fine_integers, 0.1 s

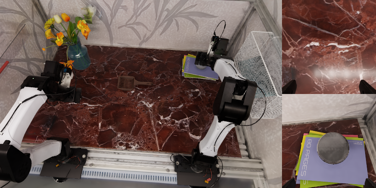R 529 -376 160, 73 -9 -68, -11 -99 1, 95. L 233 297 162, 37 -1 -93, 0 -100 1, 90. Camera -162 -43 860, 53 2 -85, 6 -100 2
52887,-37648,15958,28231,-1552,12385,9527,23306,29690,16247,30774,96,5912,8951

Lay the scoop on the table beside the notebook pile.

50957,-33016,14642,29052,1897,11570,8894,23285,29691,16219,30769,93,5899,9034
